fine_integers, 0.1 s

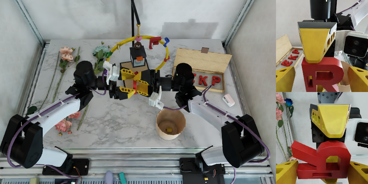R 266 -11 284, 3 100 -1, 2 1 100, 57. L 259 4 296, -2 -100 0, -100 2 2, 63. Camera -158 -9 950, 50 -1 -87, -1 -100 1
26576,-1126,28441,520,22306,22075,5741,25859,384,29562,12059,-12022,11762,6259

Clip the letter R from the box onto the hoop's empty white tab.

26578,-1126,28447,518,22305,22074,1650,25831,375,29561,12059,-12022,11762,5949
